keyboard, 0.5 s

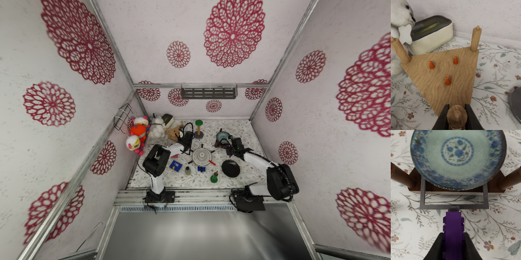R 278 817 467, -10 81 58, 99 0 17, 21. L -122 778 585, -32 44 84, 94 2 35, 18. Camera 897, 0 77 64, 100 1 0

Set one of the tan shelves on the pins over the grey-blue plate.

R> f1 x12 L> w1 x13
